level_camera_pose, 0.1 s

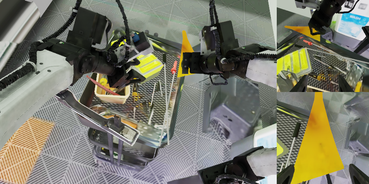R 276 529 407, 1 83 55, 100 -3 3, 93. L 60 450 308, 82 53 22, 26 0 -97, 52. Camera 639, 12 88 47, 99 -13 0
R569632352501583555600497503093 L515612327582553522526500403052

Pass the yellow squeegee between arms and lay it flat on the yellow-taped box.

R567627357496576565600502504094 L517619327584552516521497402052
